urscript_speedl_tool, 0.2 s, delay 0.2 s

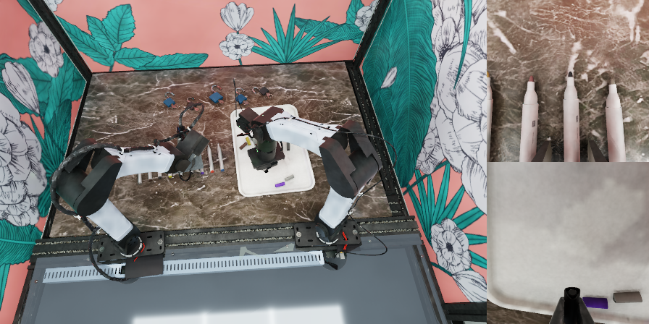R 58 828 416, 2 100 -3, 94 -1 33, 11. L -209 873 468, -10 86 50, 98 0 20, 30. Camera 888, -2 88 47, 100 2 0

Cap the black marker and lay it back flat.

speedl(in_tool([-0.002, 0.000, 0.003, 0.00, 0.00, 0.00]), a=5) # right
rq_move(255) # right
speedl(in_tool([-0.001, -0.002, 0.000, 0.00, 0.00, 0.00]), a=5) # left
rq_move(172) # left
